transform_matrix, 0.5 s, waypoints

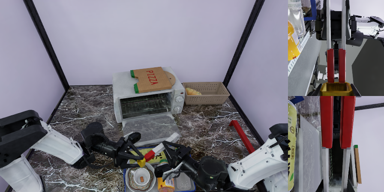R 157 -58 147, 75 66 -6, 14 -7 99, 25. L 95 39 161, -38 -92 0, 16 -7 98, 36. Camera -159 22 684, 75 0 -66, -2 -100 -2
right matrix: -0.648 0.141 0.748 0.157 0.747 -0.073 0.661 -0.058 0.148 0.987 -0.058 0.147; gripper: 0.025
left matrix: 0.909 0.163 -0.384 0.095 -0.378 -0.070 -0.923 0.039 -0.178 0.984 -0.002 0.161; gripper: 0.036

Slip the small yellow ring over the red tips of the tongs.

right matrix: -0.653 0.141 0.744 0.157 0.742 -0.076 0.666 -0.057 0.151 0.987 -0.055 0.148; gripper: 0.000
left matrix: 0.912 0.164 -0.376 0.107 -0.369 -0.070 -0.927 0.020 -0.178 0.984 -0.003 0.157; gripper: 0.000
